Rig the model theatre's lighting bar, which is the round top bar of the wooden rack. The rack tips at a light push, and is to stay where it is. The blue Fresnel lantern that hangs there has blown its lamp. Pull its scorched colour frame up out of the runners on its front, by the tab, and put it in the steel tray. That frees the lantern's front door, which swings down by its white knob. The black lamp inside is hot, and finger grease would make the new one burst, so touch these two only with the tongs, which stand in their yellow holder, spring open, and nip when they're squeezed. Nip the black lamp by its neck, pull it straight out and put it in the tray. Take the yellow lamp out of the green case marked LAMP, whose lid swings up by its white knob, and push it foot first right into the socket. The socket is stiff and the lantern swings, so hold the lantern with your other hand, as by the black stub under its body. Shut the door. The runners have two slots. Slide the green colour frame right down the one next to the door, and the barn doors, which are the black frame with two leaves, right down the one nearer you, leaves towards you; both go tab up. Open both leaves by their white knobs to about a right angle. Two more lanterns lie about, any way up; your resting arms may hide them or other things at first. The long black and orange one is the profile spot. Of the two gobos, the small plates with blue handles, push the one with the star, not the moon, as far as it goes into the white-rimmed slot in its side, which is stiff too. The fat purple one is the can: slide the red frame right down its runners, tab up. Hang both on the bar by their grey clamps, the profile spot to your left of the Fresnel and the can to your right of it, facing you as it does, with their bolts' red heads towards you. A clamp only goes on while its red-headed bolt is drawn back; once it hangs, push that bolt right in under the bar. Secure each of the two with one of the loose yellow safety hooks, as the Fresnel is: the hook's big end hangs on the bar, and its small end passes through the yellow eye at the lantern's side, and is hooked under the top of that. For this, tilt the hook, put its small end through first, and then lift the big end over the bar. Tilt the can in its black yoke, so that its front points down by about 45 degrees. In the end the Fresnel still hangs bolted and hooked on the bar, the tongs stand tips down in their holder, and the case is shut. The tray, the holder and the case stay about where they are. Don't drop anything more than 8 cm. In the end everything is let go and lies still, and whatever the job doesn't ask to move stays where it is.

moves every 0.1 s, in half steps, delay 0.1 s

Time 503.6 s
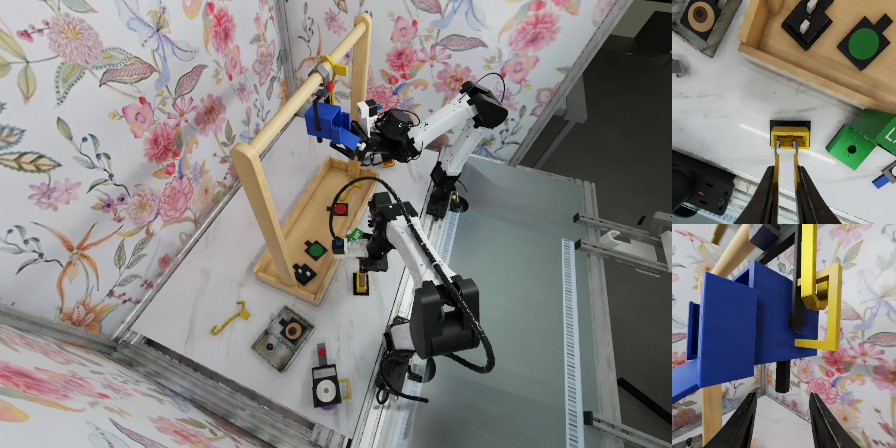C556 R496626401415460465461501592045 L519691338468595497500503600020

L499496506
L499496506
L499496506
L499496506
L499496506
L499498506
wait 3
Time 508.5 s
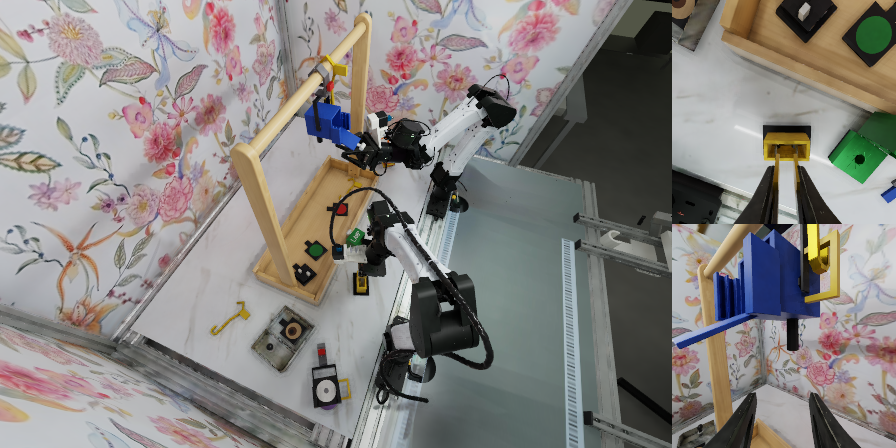C556 R506635400411465471466509594045 L519699339468595500500501600020

R543520503492526484500
R553526493493526478500
R553520493497528478500
R542514498501532476500
R535518498503534472500
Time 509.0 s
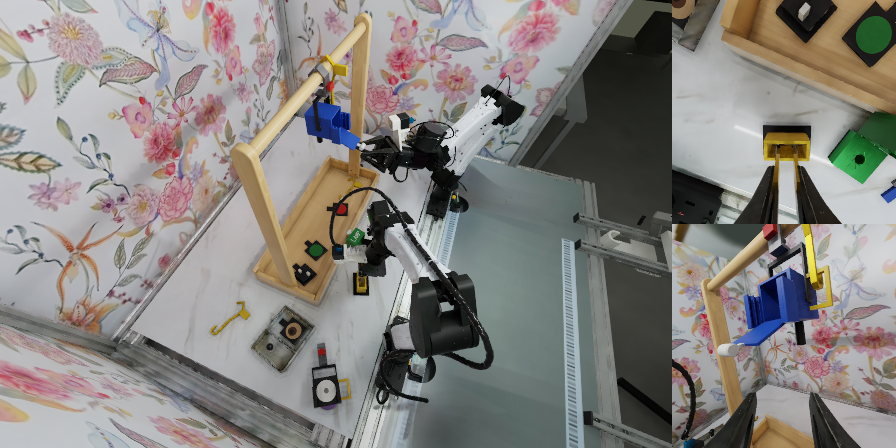C556 R519633396407468484477519595045 L519699339468595500500501600020

R532512498506534469500
R532494498507534474500
R534478497508534476500
R535476496509534477500
R533472492512536475500
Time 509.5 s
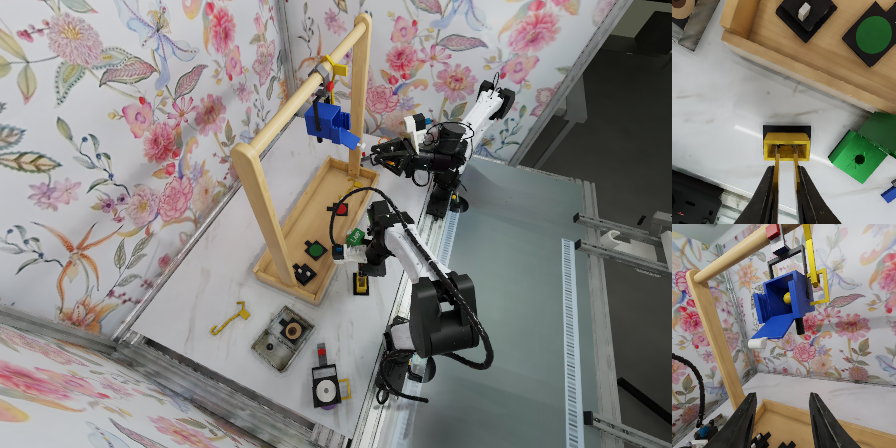C556 R528630392402480498493522597045 L519699339468595500500501600020

R531470492514538474500
R523468484517540472500
R521468481522542471500
R508478480524544472500
R498490479528542474500
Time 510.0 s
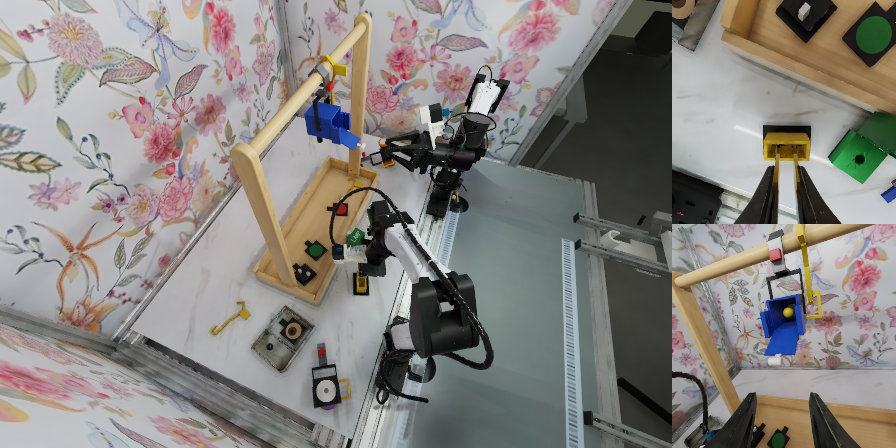C556 R533621386402493518516518597045 L519699339468595500500501600020

R487502487528540477500
R479510487527532479500
R484512491522522486500
R485514496515514490500
R483512499512512492500
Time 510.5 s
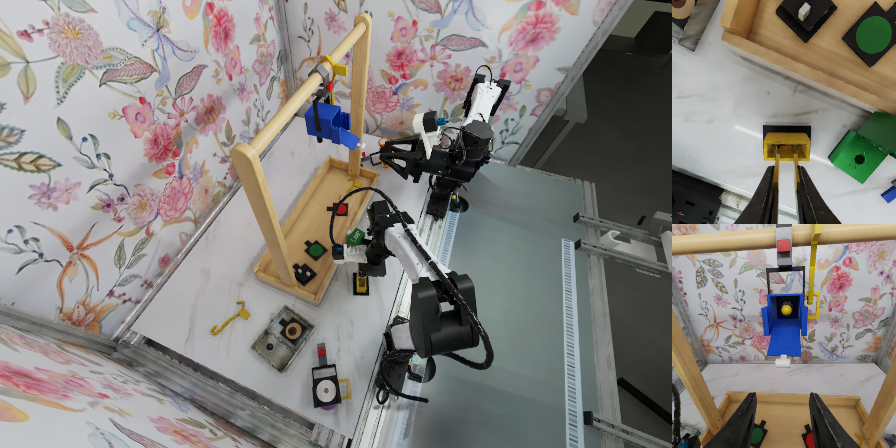C556 R530621383406499535534504594045 L519699339468595500500501600020

R480506499508510494500
R484504494508506497500
R485504496508504497500
R483502497
R480506499
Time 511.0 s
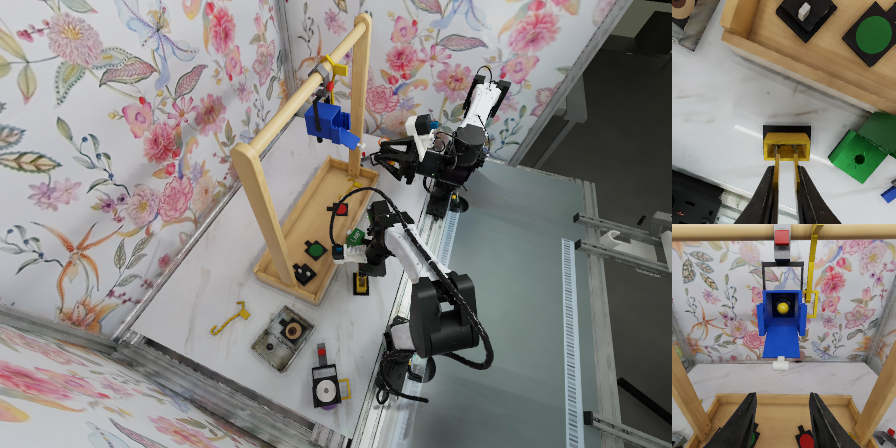C556 R528622384408500539539502592045 L519699339468595500500501600020

R481506496505498497500
R486506490505496497500
R491506487505496497500
R492502484505496497500
R493500486503496498500
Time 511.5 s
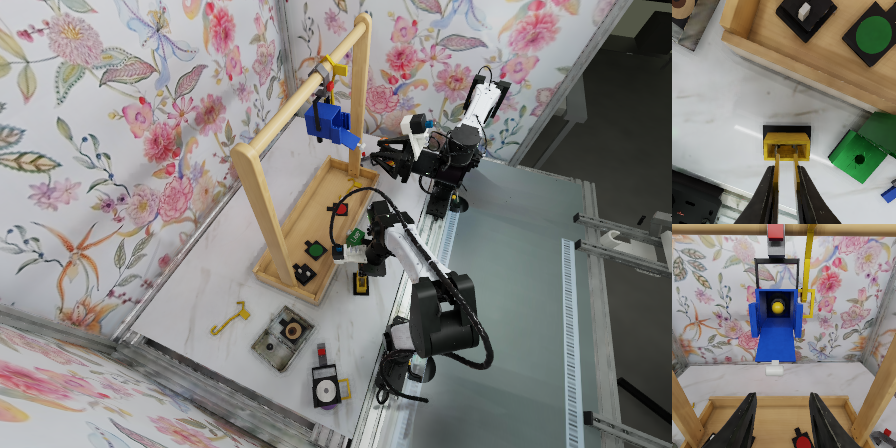C556 R526622386409500541541501591045 L519699339468595500500501600020

R493500486503496498500
R493500486
R493498486
R493498486503496498500
R493498486503496498500
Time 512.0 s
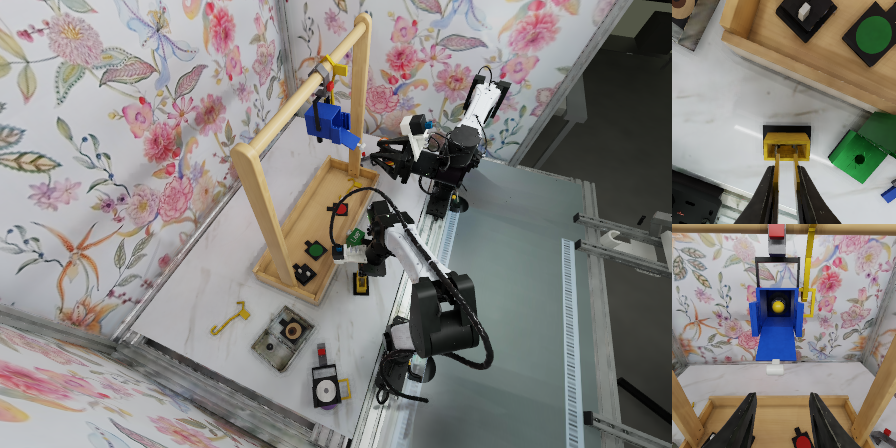C556 R526623386409500541541501591045 L519699339468595500500501600020

R494498487503496498500
R494498487503496498500
R494498487503496498500
R493498486
R494498487
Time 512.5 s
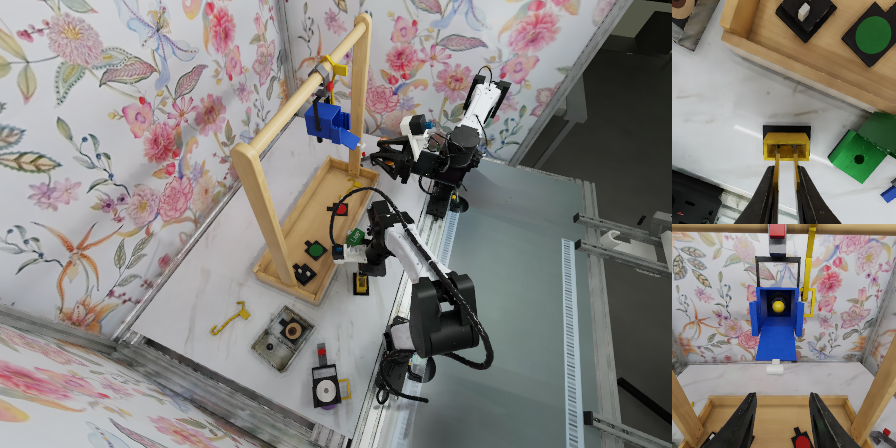C556 R526623386409500541541501591045 L519699339468595500500501600020

R494498487
R493498486
R494498487
R494498487
R493498486
R493498486
R494498487
R494498487
R494498487
R494498487
R494498487
R494498487
R496500491
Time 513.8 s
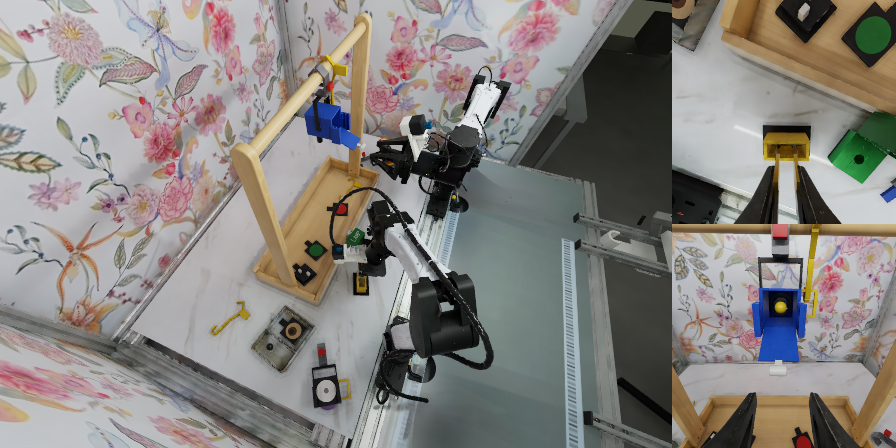C556 R526622385408500540540500592045 L519699339468595500500501600020

R486498500502498499490
R478496507500500500490
R478494507500500500495
R479496504
R479496502
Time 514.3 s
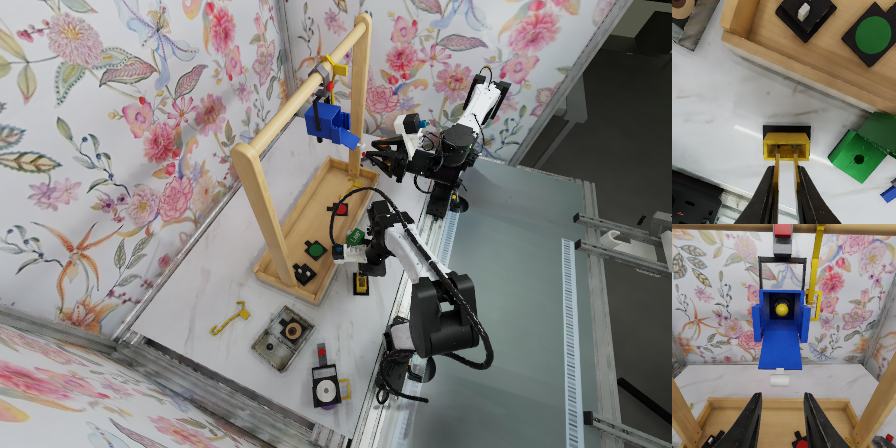C556 R522622386409501541541500591036 L519699339468595500500501600020

R481498503
R482498502
R484498501
R484498501
R485498503
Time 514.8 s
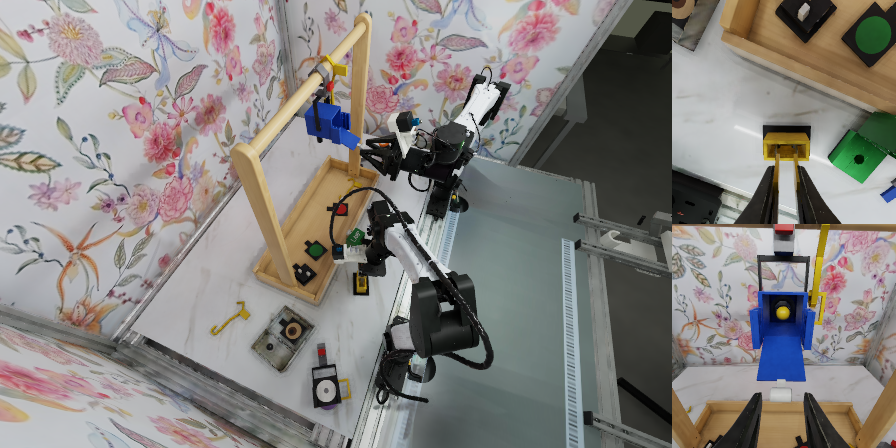C556 R519622387409501540540500591036 L519699339468595500500501600020

R488498501
R494498499
R498498497
hold
hold
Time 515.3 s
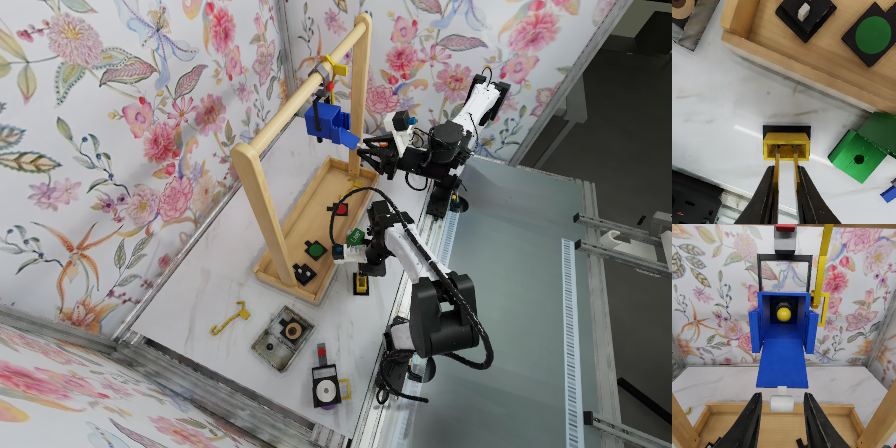C556 R518622387408501540540500592036 L519699339468595500500501600020

R499498498501500502477
R499498498501500502477
R499498498501500502487
R500500500500500500495
R500502500500500500495
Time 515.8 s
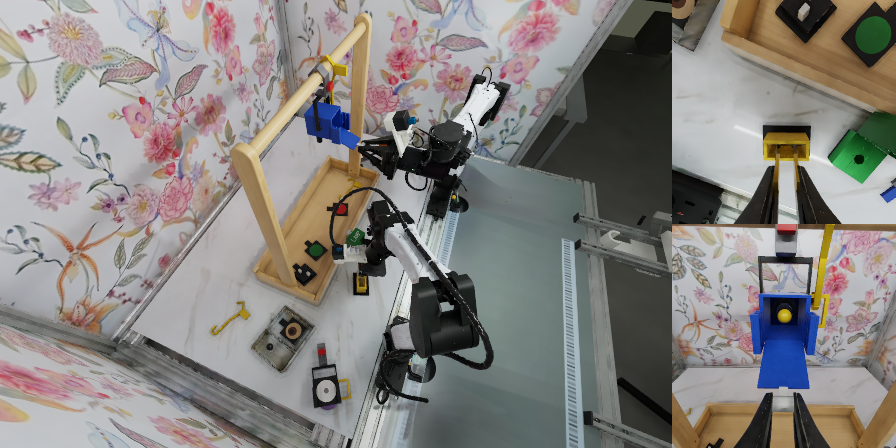C556 R518621387408500540540500592017 L519699339468595500500501600020

R500502500500500500495
R502486499500500500505
R504470499
R503456501
R501452504
R496454508
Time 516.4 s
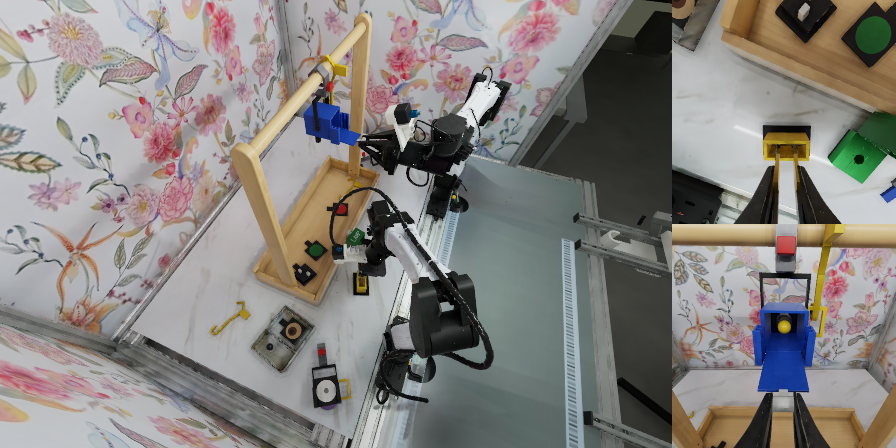C556 R518616387408500539539501592017 L519699339468595500500501600020

R491458508
R483462511
R478464514
R474468515
R471470517
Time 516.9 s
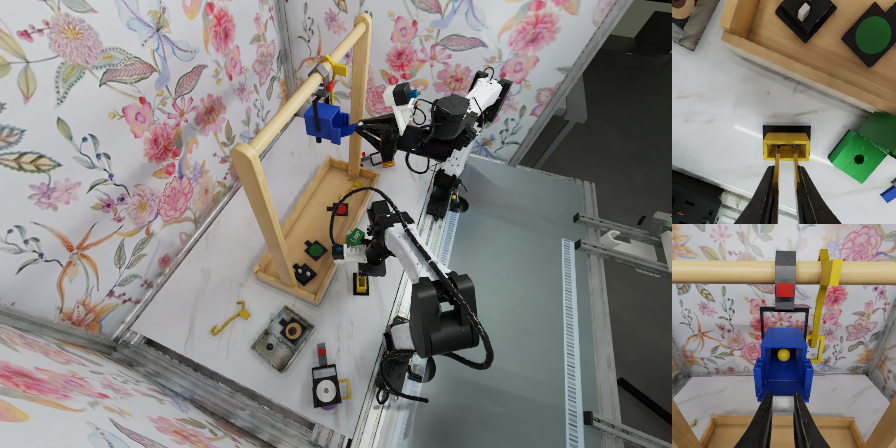C556 R514606389408500539539501592017 L519699339468595500500501600020

R466474518
R465476519
R463482520
R465486519
R473492513
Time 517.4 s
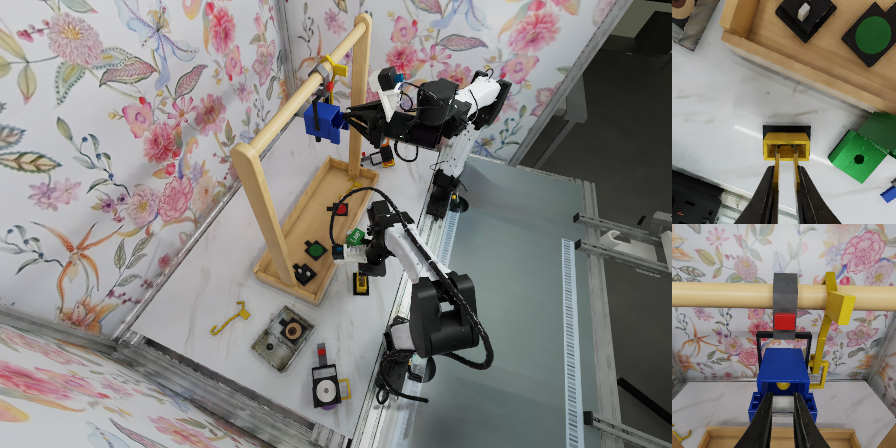C556 R507601392408501540540500592017 L519699339468595500500501600020

R476494511
R481496511
R481496511
R482498509
R486498507
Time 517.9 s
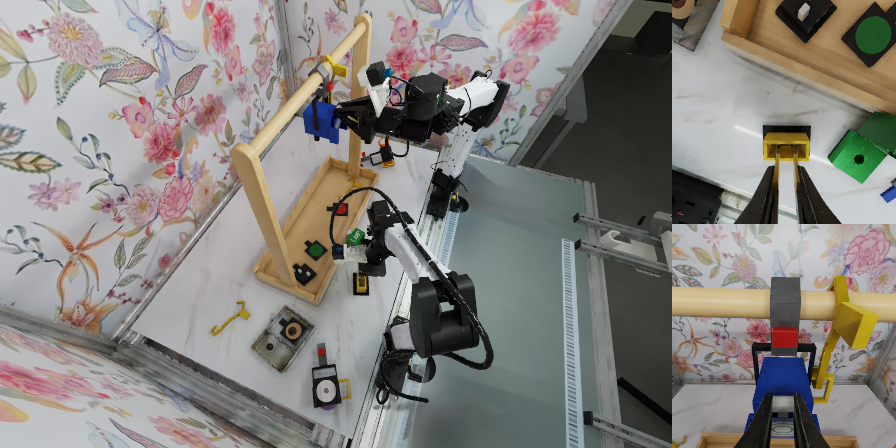C556 R502600394408501539539499592017 L519699339468595500500501600020

R487496506
R486492507
R487492506
R492492506
R498492504
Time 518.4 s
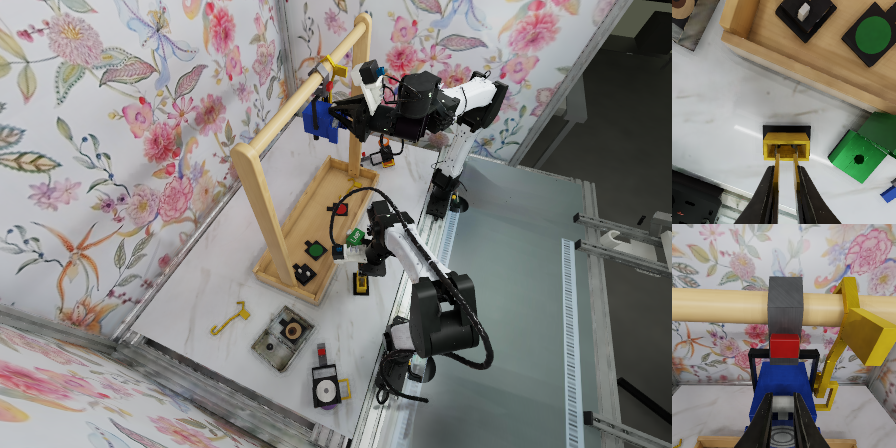C556 R500600395408502540540498592017 L519699339468595500500501600020

R499492503
R499492503
R499492503
R501492502
R501492502
R501492502
R501492502
R501492502
R501492502
R501492502
R501492502
R501492502
R501492502
R501494502
R499494503
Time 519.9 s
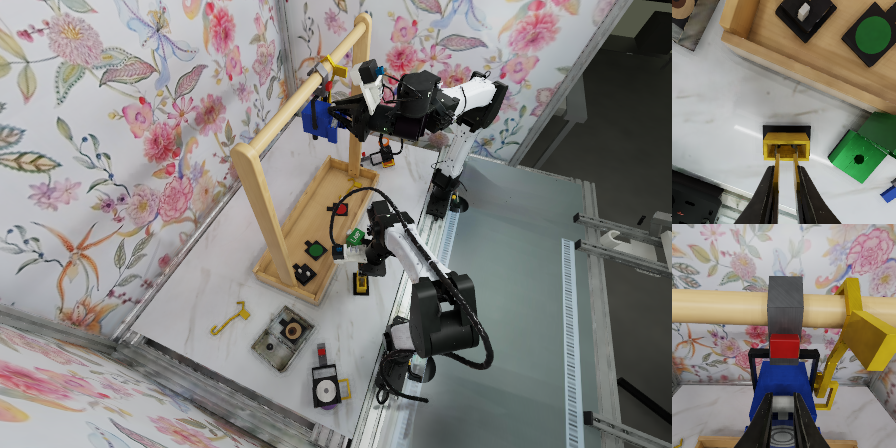C556 R500600395408502539539498592017 L519699339468595500500501600020

R499496503
R499496503
R501496502
R501496502
R501496502
R501496504
R499496503
R499496503
R501496502499500503523 L500500500500500500530
R501496502499500503523 L500500500500500500530
R501498502500500500515 L502500499500500500516
R501504502
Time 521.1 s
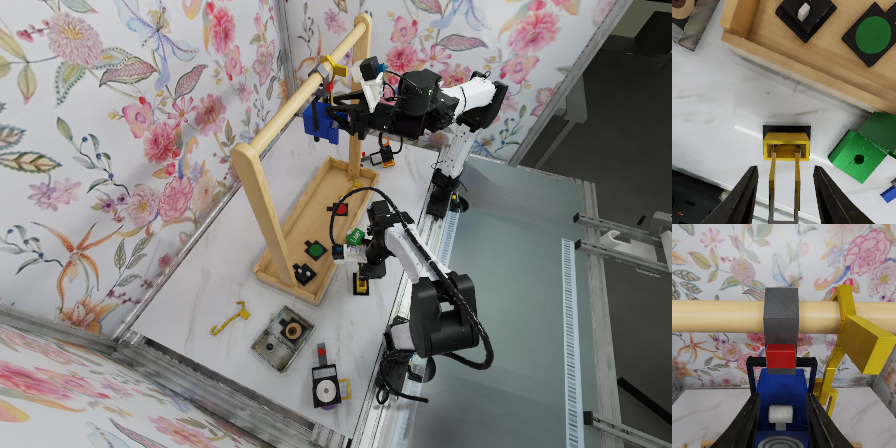C556 R500599396408500540540502592039 L519699339468595500500501600049

R501508502504500495500
R500512500506500494500
R519514489506500494500 L500478500
R540514481506500494500 L500456500
R558512478506500494500 L500436500
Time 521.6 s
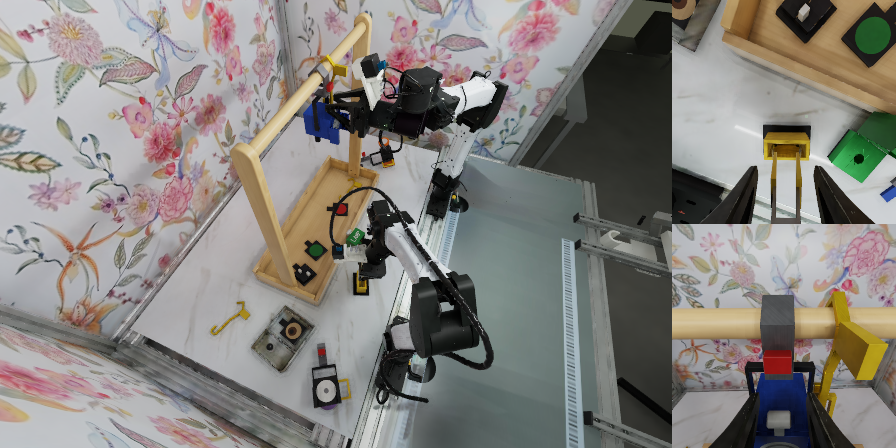C556 R500598395408500539539503592040 L519698339468595500500500600049

R570510482504502495500 L501428494
R565504507501504497500 L503428486
R556498523499504498500 L504428485494502499500
R554490541494500502500 L503442491492506496500
R558482550489496502500 L502456499491508494500
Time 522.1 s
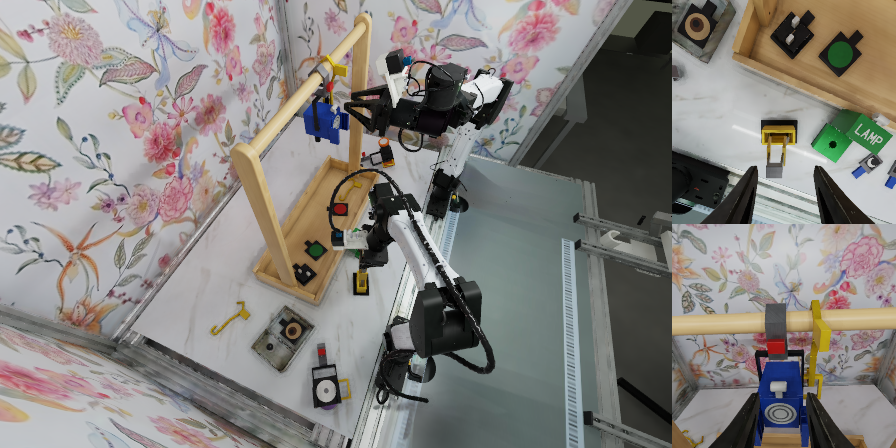C556 R511594394407498537537508593040 L519683342467594503501497600049

R544494538494496499500 L502480496488508493500
R537500533496496498500 L500498514485514488500
R529508529498494497500 L498504533484522484500
R519516540501498494505 L492508560486530478500
R518518553501502494505 L491510576486536476500
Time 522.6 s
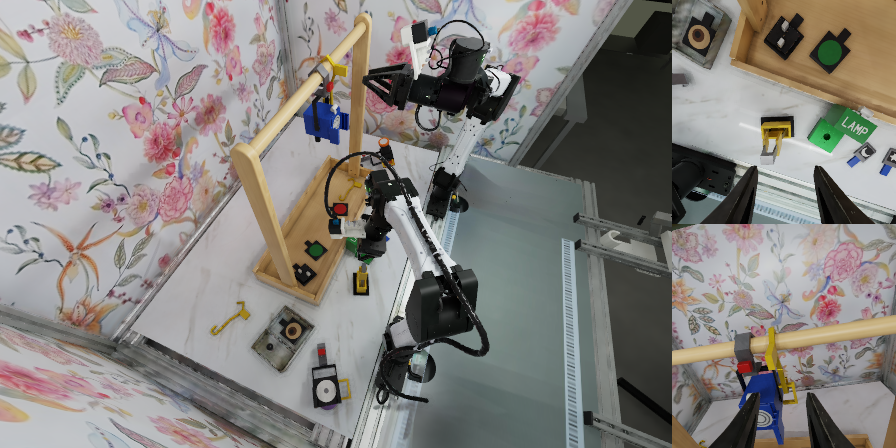C556 R521586404407495536534522591042 L517679348473596499509503600049

R511522545504504492500 L496512558488532479500
R508528548505508489500 L497514553491532479500
R505534554506510487500 L497516545493532478500
R508536569506514487500 L490518557494532477500
R508536548506508487500 L493518540495526482500
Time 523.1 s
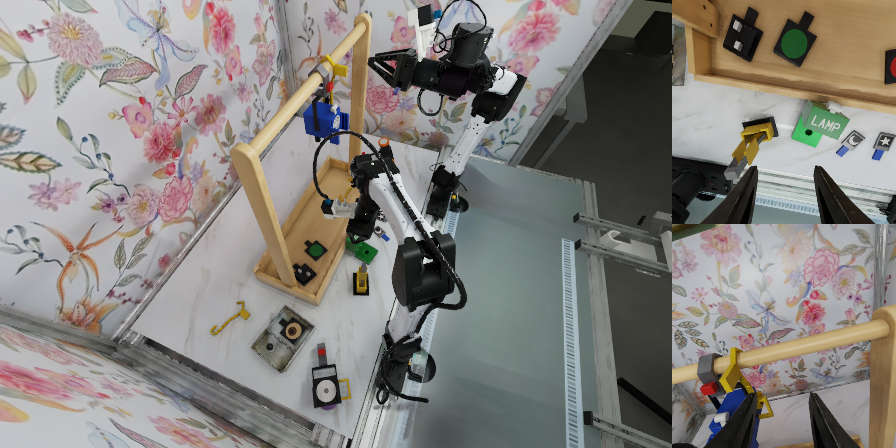C556 R523584417410494543540528587044 L515680360483599498526506596049

R513536549506508487500 L495522539495526482495
R512542554506510484500 L495524539495526482495
R512546569505516482500 L488526554496528479500
R509544549506512484500 L491524537496522483500
R511548545505512482506 L493524529498522482500
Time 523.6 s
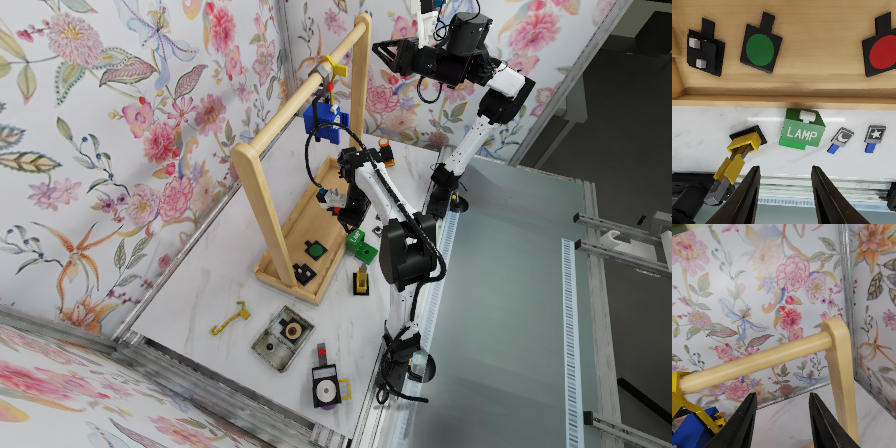C556 R528584432416495553550531581044 L512684370492600498540505591045

R510556551504514478506 L495522525499522484500
R514560568503520476500 L490524536501522483500
R511554548504514478500 L494524528500518486500
R516558545502512477500 L496526519498516487500
R519562550501516476500 L498524516499514488500
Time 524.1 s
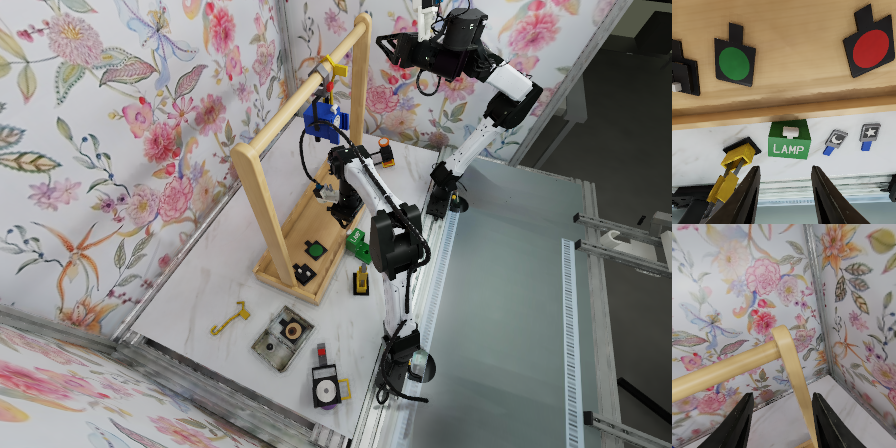C556 R533587445423499564561531573050 L510689376500600497552502586045

R523570564499522474500 L496524519499512488500
R516562545501514476500 L497522514499510491500
R513568542498514472505 L498524508500506493500
R515574548496516472505 L501526502501504494500
R516576552494520470500 L501528502
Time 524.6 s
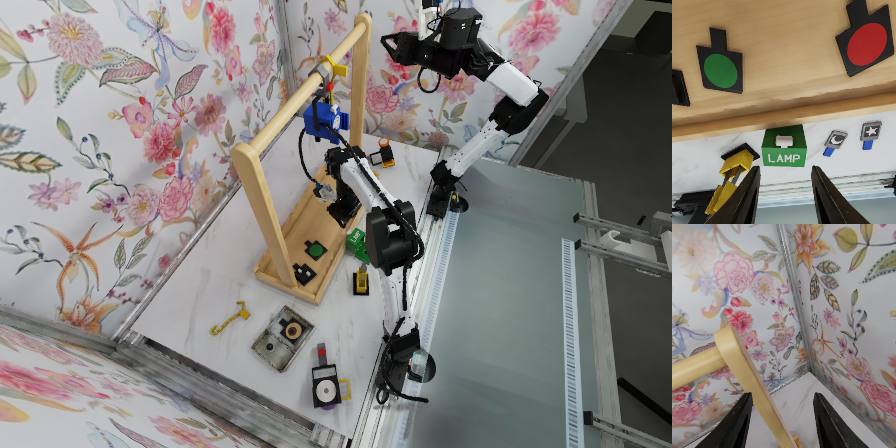C556 R538592457433505575572528563054 L510691379503600497556500583045

R517584554492522467500 L500526500
R517590554491522465500 L499514503
R511578538492516469500 L499510503
R507586536489516466500 L500510500
R502594539487516463500 L499508498
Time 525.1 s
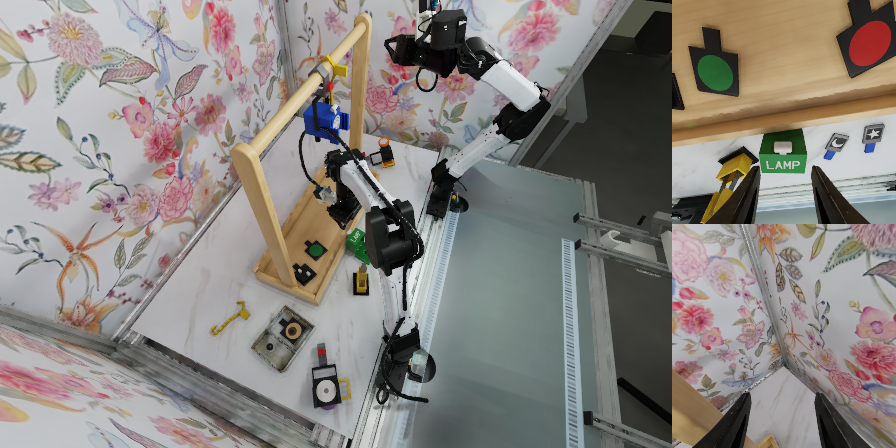C556 R543599468446513583583525550054 L510694379504600497556500583045

R499596542487518463500 L501508497
R501604545483520461505 L501508497
R506608544481520460505 L501508497
R512600543483518463500 L501508497
R516604542480518463500 L501508497
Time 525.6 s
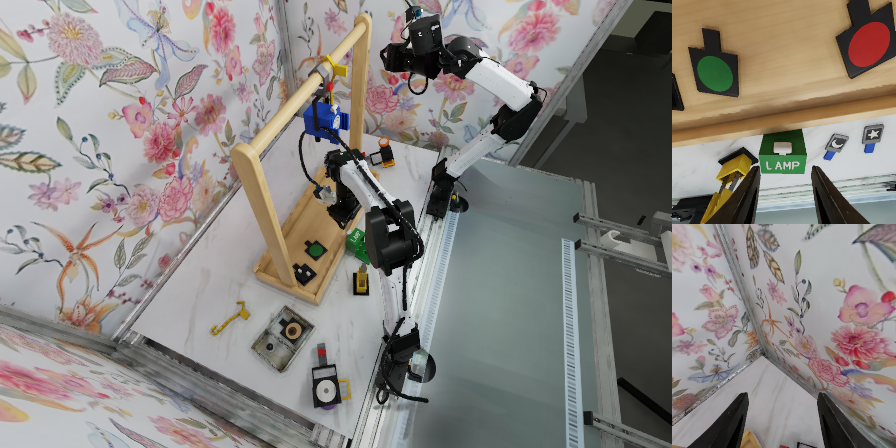C556 R543612477461527588592515536059 L509694379504600498556500583045

R522606540477520462500 L501508497
R523596535478518467500 L500504500
R524604532474518465500
R530606530472520466500
R532600527475518466500
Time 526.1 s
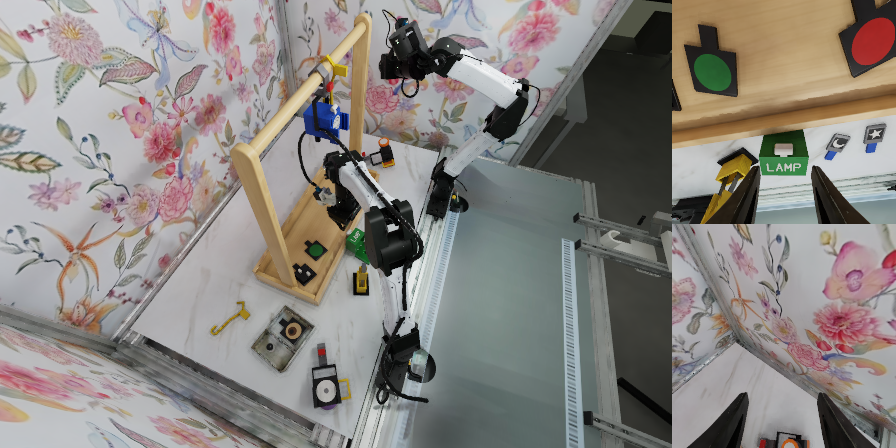C556 R546626488479543588598505521059 L510695378505600497556499583045

R537604526472518466500
R543608524469520465500
R538592518473516470500
R534592508471514471505
R533590502469512472505
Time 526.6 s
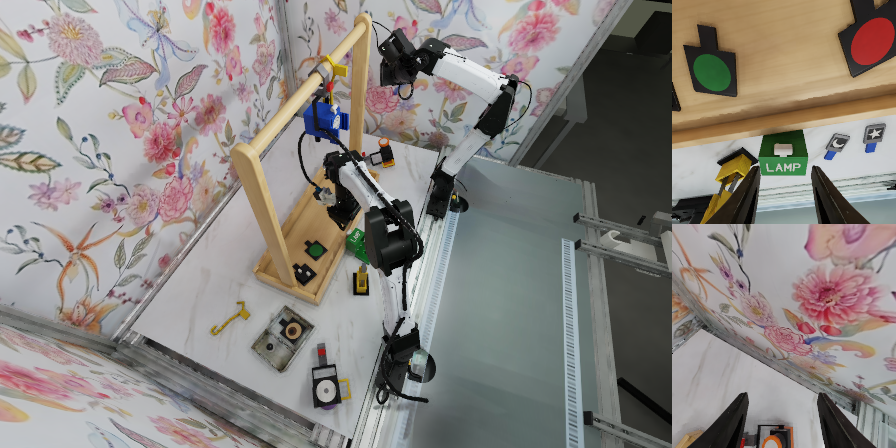C556 R550637494494555583599496509060 L510695378505600498556499583045

R527598497464510471500
R518606488459506472500
R509612474451502473500
R506614465447502475500
R511588466457502478500
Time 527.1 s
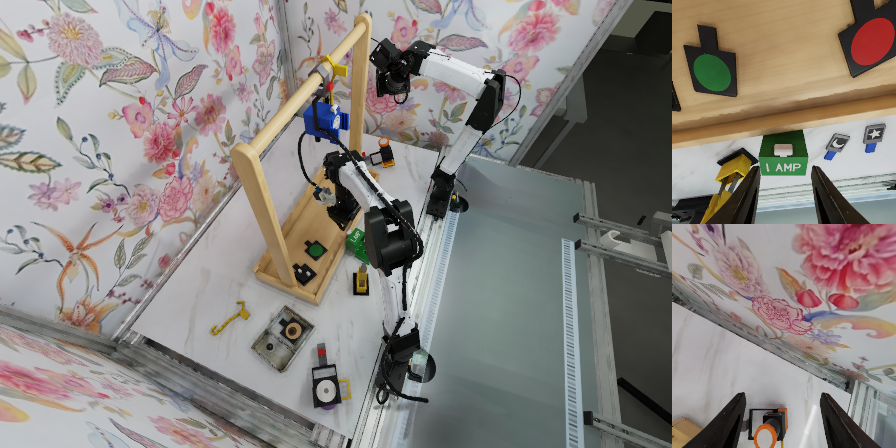C556 R550652495503571571599489506063 L510695378505600498556499583045

R508582458456502481500
R506580451455502482500
R510566457462502482500
R509574448456502481506
R508576440451504480506
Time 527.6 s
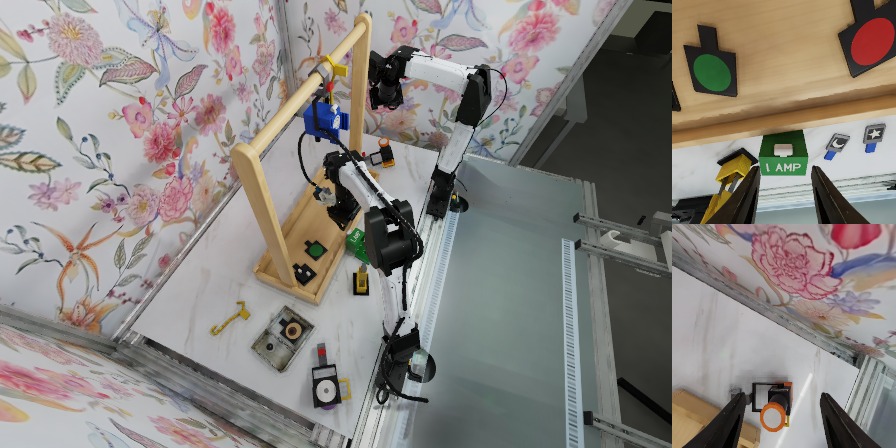C556 R547665491507585552599487509064 L510695378505600498556499583045

R507580428445506479500
R510582426444508477500
R519562435456508477500
R523546437459508479500
R525538440464506478500
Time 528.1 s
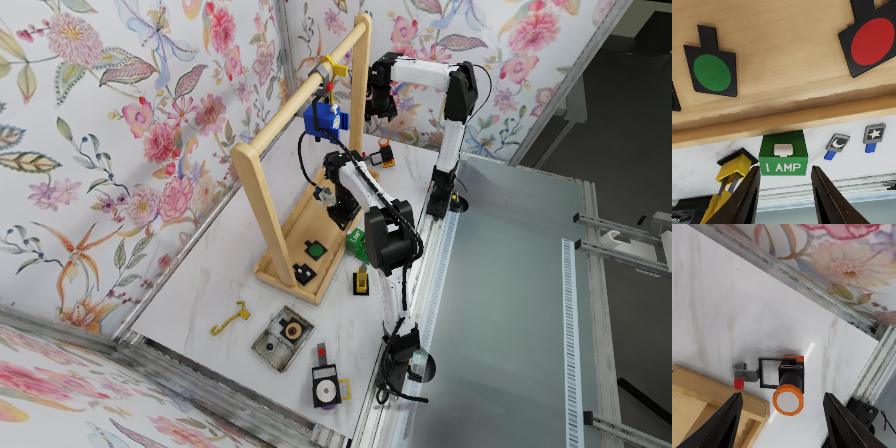C556 R543678484512596527599486508068 L510695378505600498556499583045

R524534443467504479500
R528534448470504477500
R530530451473502477500
R530526456476502478500
R533522459480500477500
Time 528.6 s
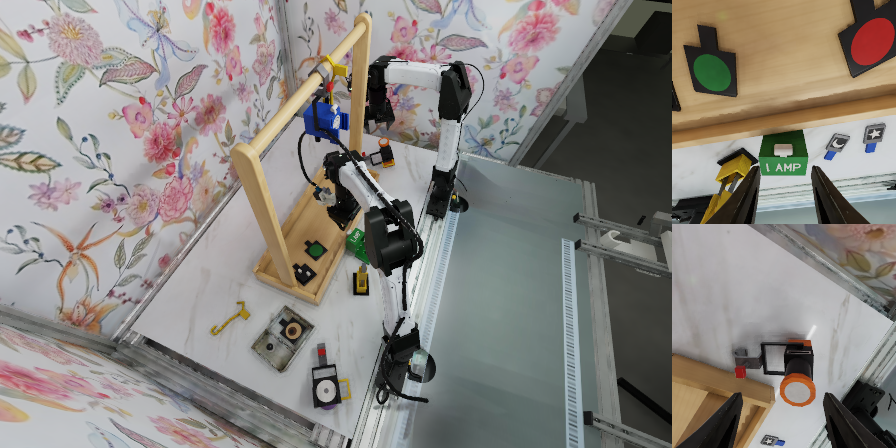C556 R542682480514598516599485506068 L510695378505600498556499583045

R536522464482500476500
R538524467483498475500
R539528469483498475500
R542530469485498474500
R542526469486498476500
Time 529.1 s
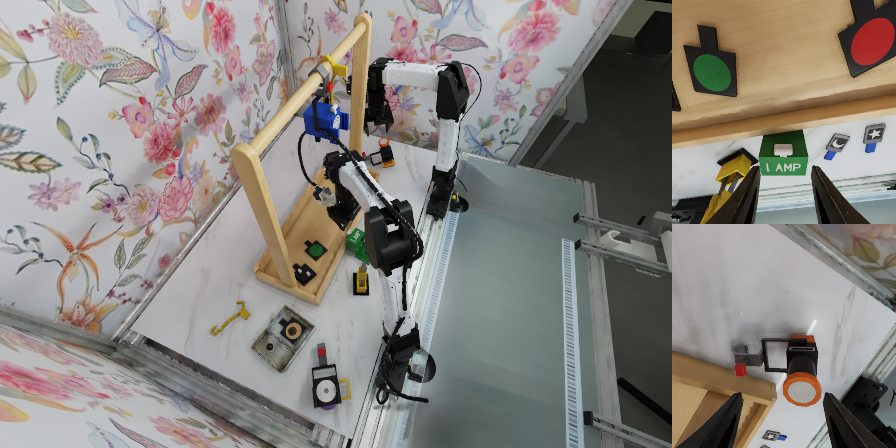C556 R542685478515598512599484506068 L510695378505600498556499583045

R542522472487498477500
R538518474487498477500
R537518476488498479500
R537518473488498479500
R537516473488498479500
R537516473488498479500
R538516474488498479500
R538516474488498479500
R538516474488498479500
R538516474488498479500
R537516473488498479500
R535512477489498481500
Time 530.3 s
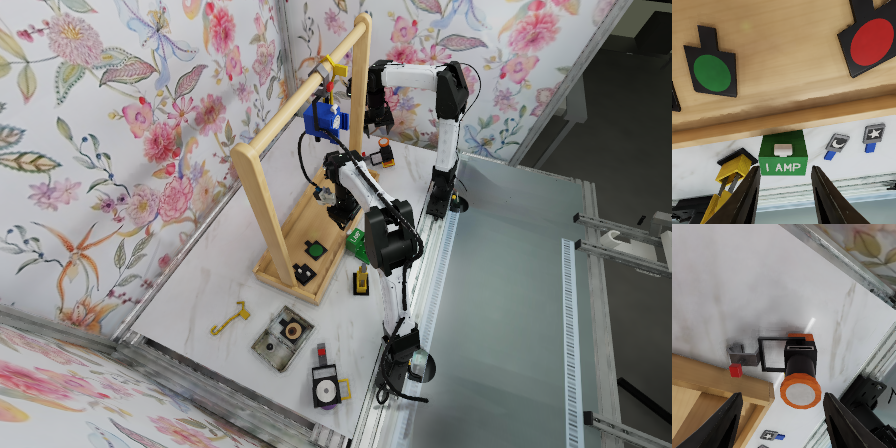C556 R544686477518598509598482506068 L509695379505600498556499583045

R528506481492498484500
R523504484493498486500
R522504486494498487500
R522504486494498487500
R522502486494498487500
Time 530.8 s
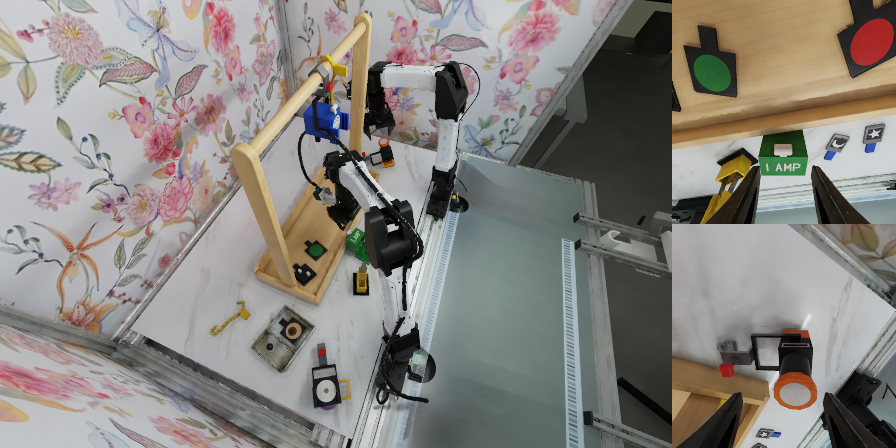C556 R545687477520598508598480506068 L509695379505600498556499583045

R522502486494498487500
R522502486494498487500
R520502487494498487500
R520502487495498489500
R517502489496498491500
R515500490497498492500
R515500490497498492500
R515500490497498492500 L502512499500500500495
R515500490497498492500 L501524497500500500495
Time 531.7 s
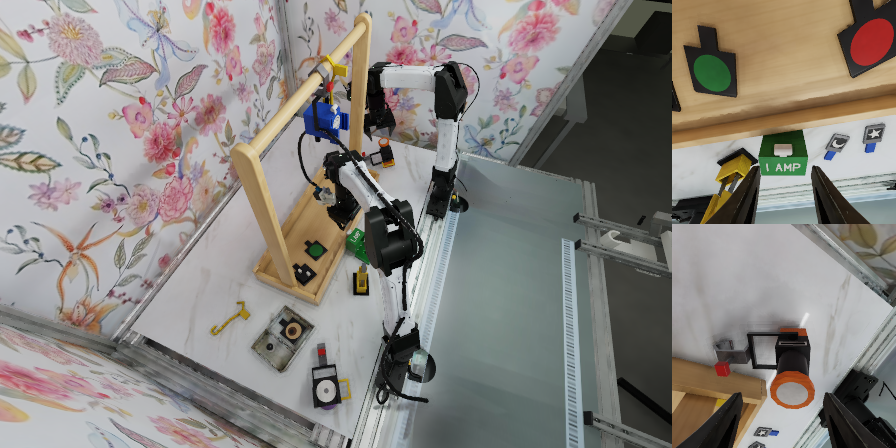C556 R545687476521597507597478507068 L509695379505600498556499583043

R515500490497498492500 L501534494497500499495
R512500492497498492500 L503536491
R509498496 L503526493
R506498498 L501526494
L501524494
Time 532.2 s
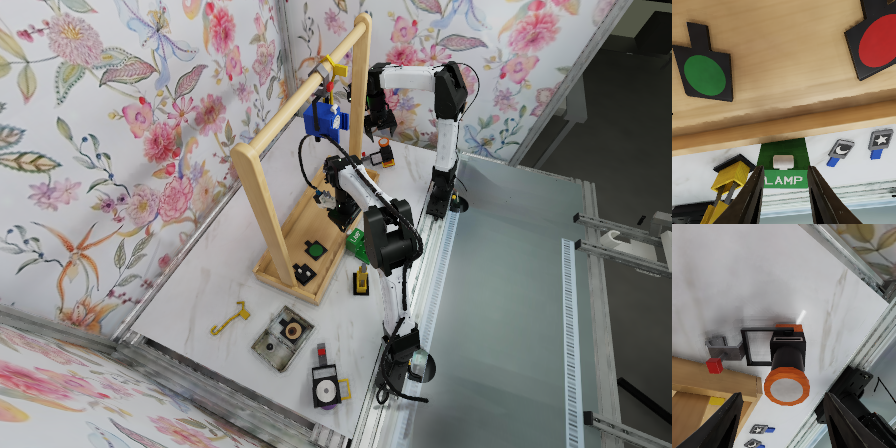C556 R547687475524597505597476507068 L509699379505600498556499583038

L503520493
L503520493
L503520493
L504522492
L503522491
